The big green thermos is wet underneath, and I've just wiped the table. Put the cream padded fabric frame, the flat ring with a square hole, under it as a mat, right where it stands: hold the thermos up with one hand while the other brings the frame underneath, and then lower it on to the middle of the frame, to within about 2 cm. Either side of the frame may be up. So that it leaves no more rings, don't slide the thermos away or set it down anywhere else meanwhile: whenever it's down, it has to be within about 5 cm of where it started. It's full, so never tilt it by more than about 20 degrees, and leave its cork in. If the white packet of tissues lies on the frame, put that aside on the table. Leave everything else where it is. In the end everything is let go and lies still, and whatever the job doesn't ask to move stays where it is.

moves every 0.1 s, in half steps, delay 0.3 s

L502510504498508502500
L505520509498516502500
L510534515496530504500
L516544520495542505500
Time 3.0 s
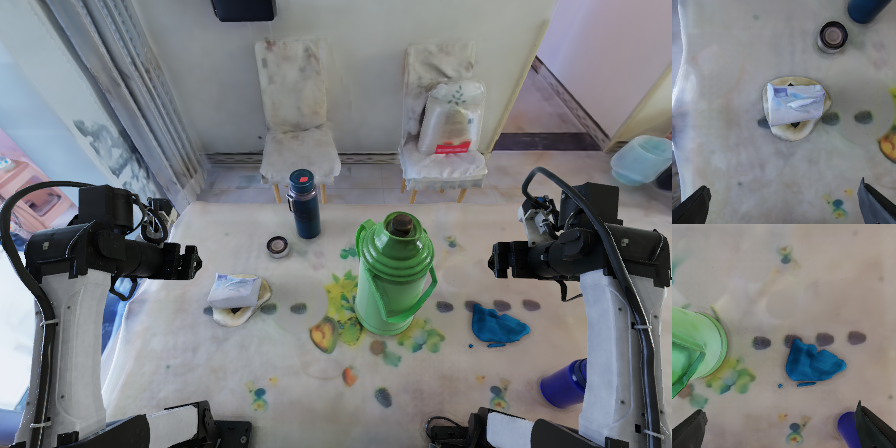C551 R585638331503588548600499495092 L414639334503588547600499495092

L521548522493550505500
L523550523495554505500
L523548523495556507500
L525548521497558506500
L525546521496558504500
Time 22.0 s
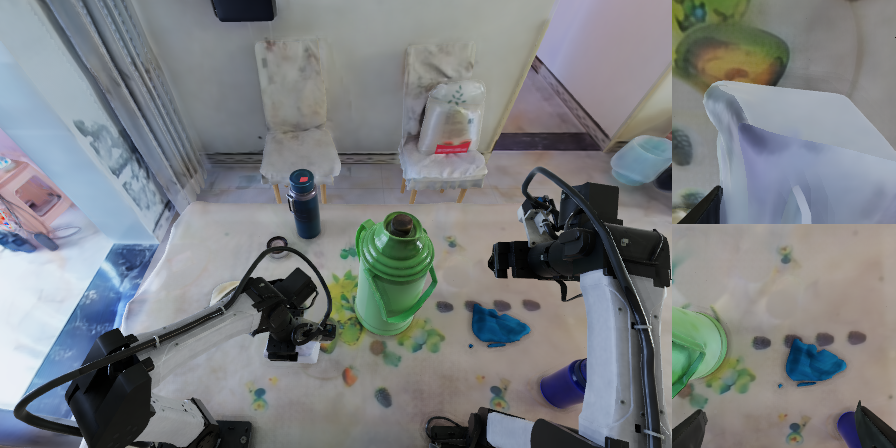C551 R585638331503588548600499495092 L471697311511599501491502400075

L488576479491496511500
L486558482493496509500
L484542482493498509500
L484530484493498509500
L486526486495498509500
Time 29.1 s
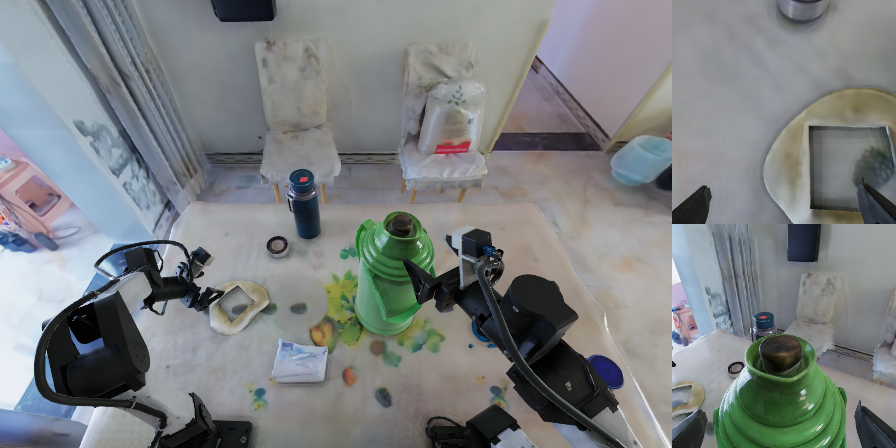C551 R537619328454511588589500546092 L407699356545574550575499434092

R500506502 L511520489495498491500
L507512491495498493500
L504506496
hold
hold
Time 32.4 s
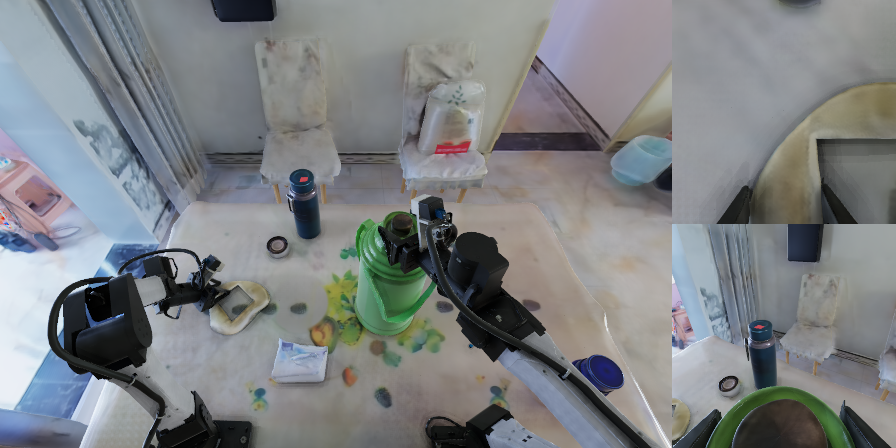C551 R526622348454511588589500546073 L411712360551571550573496431042

R500478500 L499492492
R500460500 L499480492
R500444500 L498468496
R504416500506500503490 L494458503
R506386497511500505490 L489448511505498505490
R505386495517500508490 L484450518511498507490
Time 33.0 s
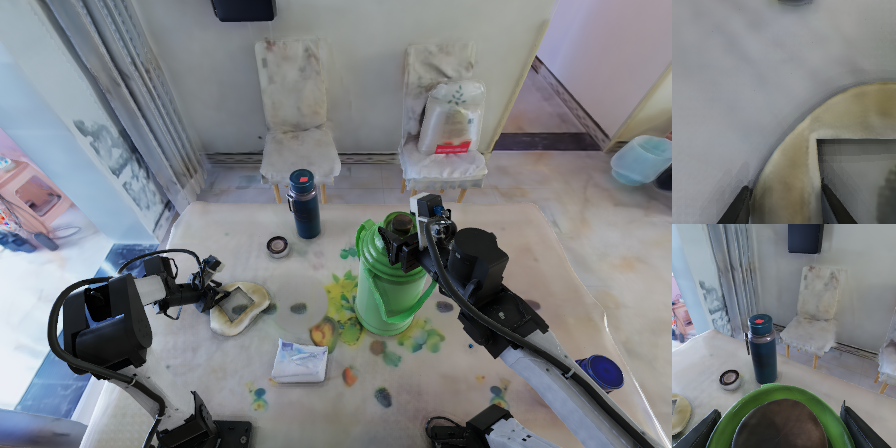C551 R526623347454518587589500546073 L412712357552572546572491432042

R513358486525500511490 L481446526515500510490
R514358484530500515490 L481446530519500510490
R514358484534500516490 L480446533519500510490
R514358484536500518490 L480448535521500510490
R514358484538500518490 L480446535521500510490
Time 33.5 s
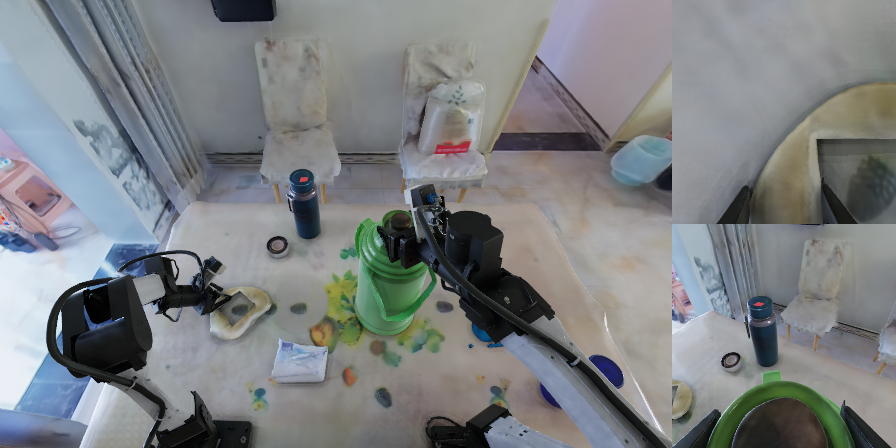C551 R525623348455531584588501547073 L413712354553574541573485433042

R514358484538500518490 L480446535521500510490
R522330479538500518490 L480442535521500510490
R520332478536500518490 L484444534521500506490
R515346476536498516490 L489452527518500502490
R511364475532498514490 L494462521514502500482
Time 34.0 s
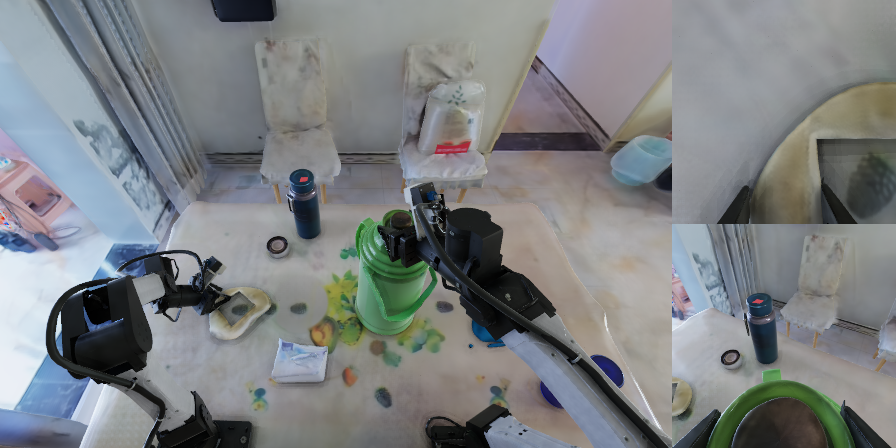C551 R526621348456530585589501546073 L412711354551576541573487433041

R517362470524496513490 L494468517512502501500
R524342467524496513490 L494468519512502501500
R500500500500500500490 L500500500500500500500
R500500500500500500490
R498516498
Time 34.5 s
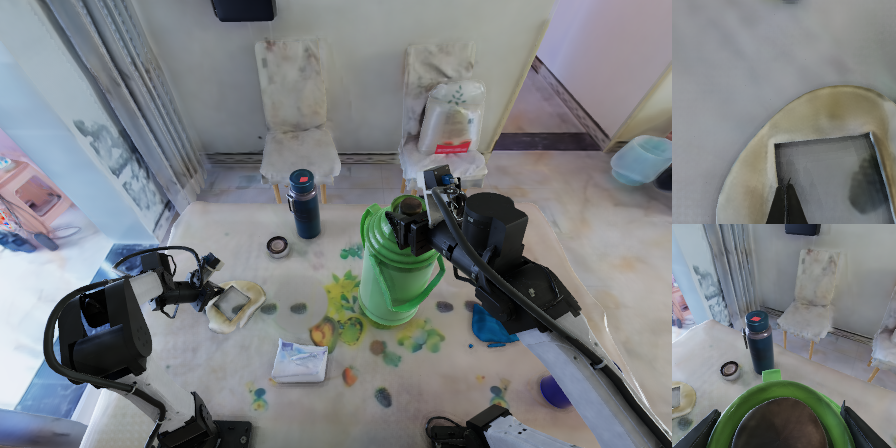C551 R529610347457529585589500545073 L411708355550575543573490433000

R501484494 L504496502
R497450490515498508490 L504494504
R499438490519498510490 L506494503
R499440490519498510490 L506494503
R499442488517498510490 L504494504
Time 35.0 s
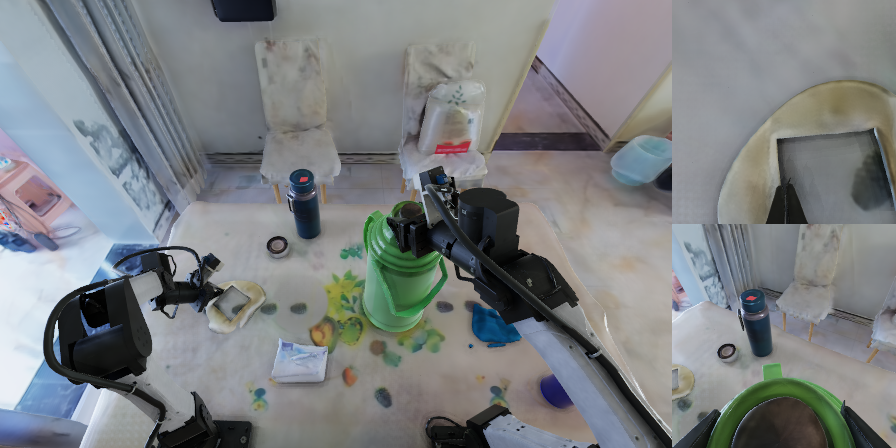C551 R529617348458537583589500545073 L411709355548577542574490434000

R501446488517500508490 L504496502
R502456486513500507490 L502496502
R504462485509500505490
R505466487509500505490
R503472492506500503490
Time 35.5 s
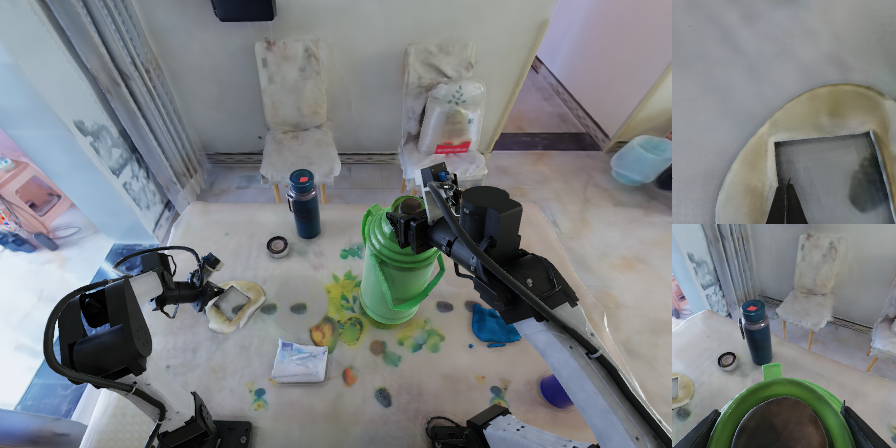C551 R529614349458533584589500545073 L411708355550576542574489433000

R502478496
R500486498
R500494500
hold
R498504500
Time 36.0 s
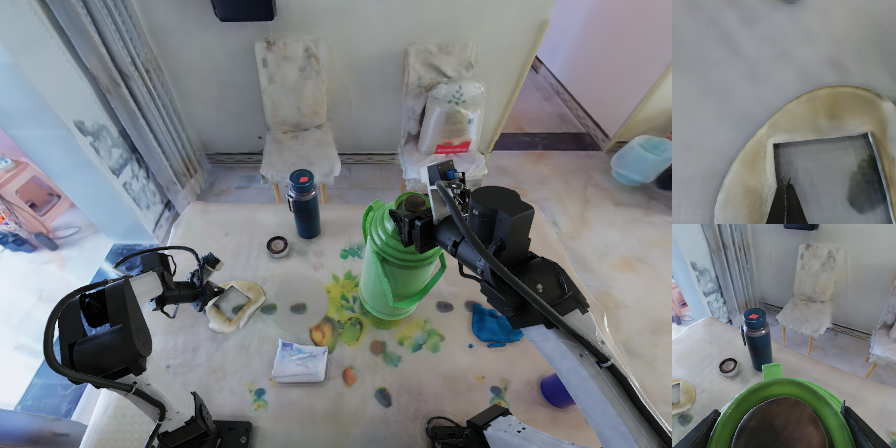C551 R530609347457529586589500545073 L412708355550575543573489433000

R498504500
R506484499502500502490 L502498498498492502514
R512462499 L504496496496482504506
R518438496506498503490 L507492489493468507500
R522424499511498505490 L507488489489456507500
R521426508511498505490 L504488485485448508507
R520438514506498501490 L500494484481442508507
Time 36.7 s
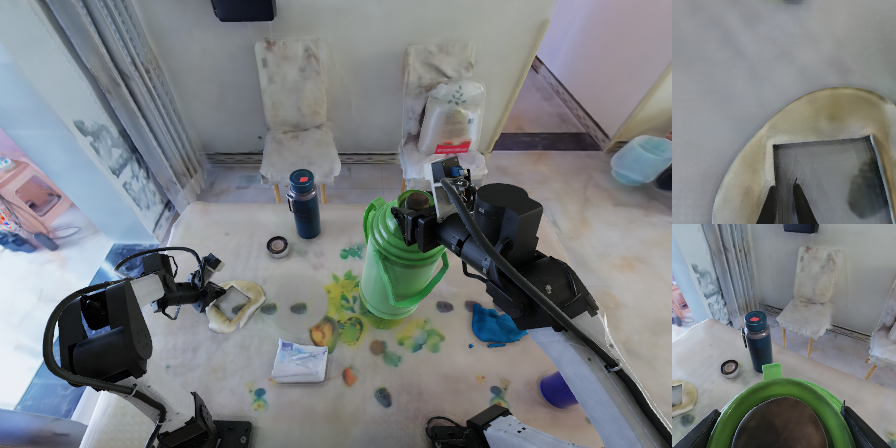C551 R531604345457528586589500545073 L413708355546576546577491437003

R514452518502496500490 L498498484481438508508
R512458521500496500490 L494498487483436510505
R512456521500494500490 L492504485483434510507
R512450521502494500490 L488508485485434512505
R505470522502494500490 L482510488489448509500
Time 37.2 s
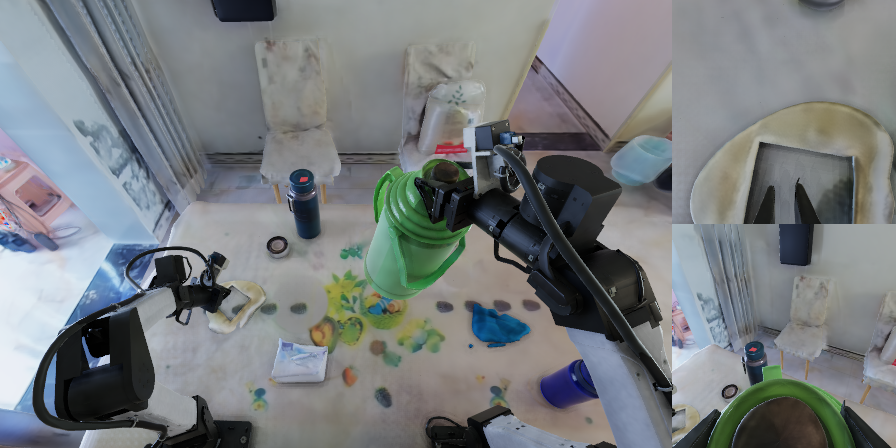C551 R538585343457517589590501543073 L417705353529581552592492461013

R501478522502494500490 L480510488489448511505
R501488524498494498490 L484510488489446513505
R500502530494494497490 L487506491493456511500
R496516535492496497490 L483506490495458511500
R492528535492496497490 L481506490495458511500
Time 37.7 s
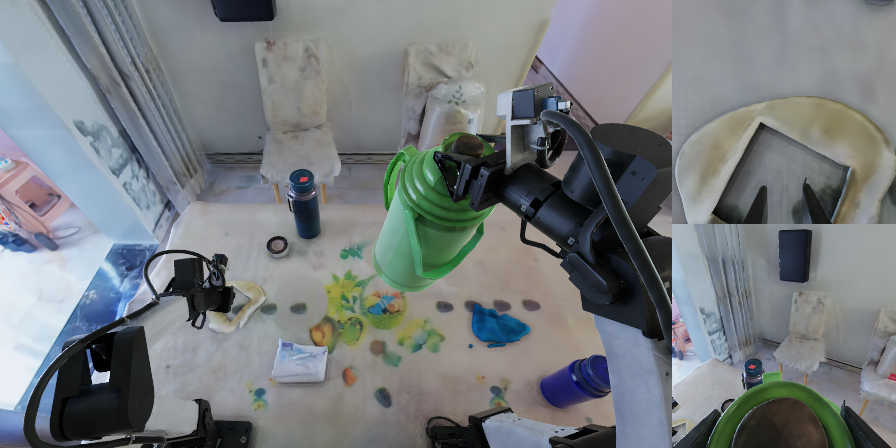C551 R541572341456510589590500544073 L419707350510586551599495489022

R491536539490496497490 L485514492495466511500
R493538539487498495490 L483520494497472510500
R493538539487498495490 L481524494497480508500
R494534537490498497490 L483530492495486509500
R497524525494500497490 L485532492495490507500
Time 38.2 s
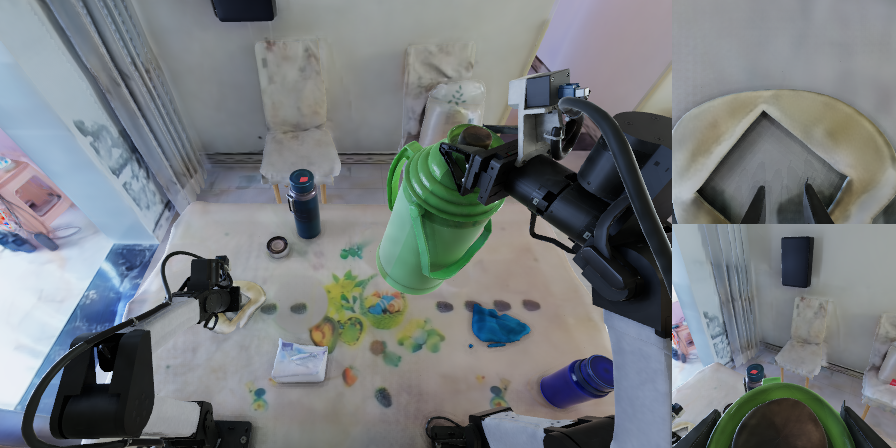C551 R542569341455509589589500546073 L420709350499587550600497507022

R499514508 L487528491495492507500
R498510502 L487528491495494507500
R498510502 L487528493495494507500
R500508498 L487528491495494507500
R500502496 L487524491495494507500
